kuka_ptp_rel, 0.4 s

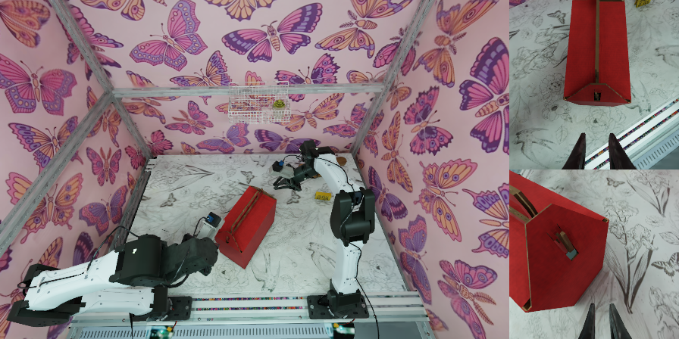R joints 8 118 104 -69 -50 -82, 397 -112 185, -4 77 -63, 100 5 1, 14. L joints -80 61 73 -73 -29 -39, 124 98 281, 56 -33 -76, -53 -85 -1, 22. Camera -107 -27 906, 63 0 -77, -1 -100 -1

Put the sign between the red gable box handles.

R: PTP_REL {A1 -4.84, A2 -6.64, A3 -10.76, A4 8.02, A5 9.74, A6 12.93}
R: GRIP(87.5)
L: GRIP(23.2)
